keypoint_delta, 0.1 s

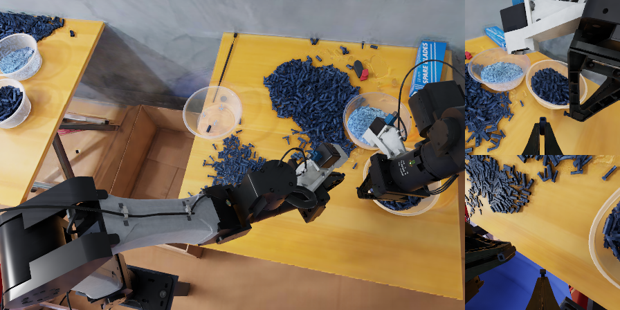R 175 602 168, -50 86 -8, 86 51 2, 2. L 129 599 195, 87 37 34, 42 -15 -89, 6. Camera 720, -10 92 39, 99 11 0

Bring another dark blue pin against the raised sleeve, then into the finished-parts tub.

R496501505498498499490495500 L499523495496508499500507491
